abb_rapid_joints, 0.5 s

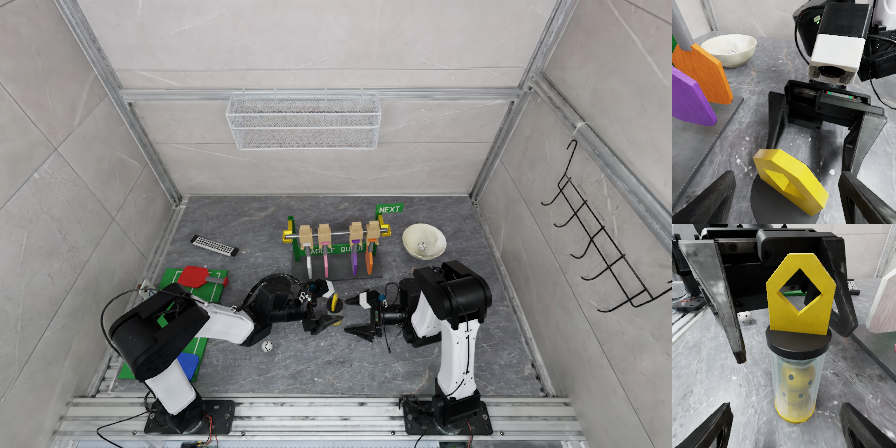R joints 15 118 20 71 -71 -25, 241 -79 44, 4 99 -15, 100 -4 -1, 79. L joints -43 99 30 45 28 12, 251 -35 91, 27 -90 -35, -96 -29 0, 75. Camera -128 -44 890, 64 0 -77, 0 -100 0
T_ROB_R: MoveAbsJ [14.6,117.8,20.2,70.6,-71.2,-24.9], vmax, fine, tool0;
T_ROB_R: g_MoveTo 79.2;
T_ROB_L: MoveAbsJ [-42.7,99.3,30.5,44.6,28.0,12.3], vmax, fine, tool0;
T_ROB_L: g_MoveTo 75.2;

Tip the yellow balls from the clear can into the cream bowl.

T_ROB_R: MoveAbsJ [18.3,120.4,19.9,79.8,-63.8,-19.1], vmax, fine, tool0;
T_ROB_R: g_MoveTo 80.3;
T_ROB_L: g_MoveTo 76.2;
